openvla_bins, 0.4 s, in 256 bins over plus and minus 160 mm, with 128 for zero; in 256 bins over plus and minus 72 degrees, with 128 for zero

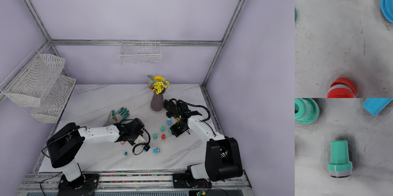R 180 208 861, -13 49 86, 81 -46 38, 50. L -50 244 869, 31 32 89, -63 77 -6, 17. Camera 866, 1 -64 -77

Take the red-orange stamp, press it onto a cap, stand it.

128 128 128 128 128 128 130 133 126 131 112 116 138 0
